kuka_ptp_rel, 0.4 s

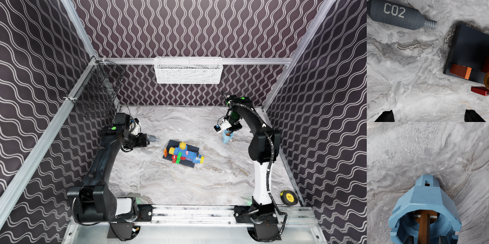R joints 10 130 123 -83 1 -101, 433 -229 119, 0 -1 -100, 94 35 0, 22. L joints 3 78 69 -61 16 -4, 299 271 188, 35 -24 -91, 1 -97 26, 65. Camera -104 45 890, 62 1 -79, 1 -100 0

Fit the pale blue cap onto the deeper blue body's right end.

R: PTP_REL {A1 0.09, A2 -0.37, A3 -1.01, A4 0.48, A5 -0.17, A6 0.08}
R: GRIP(0.0)
L: GRIP(65.3)
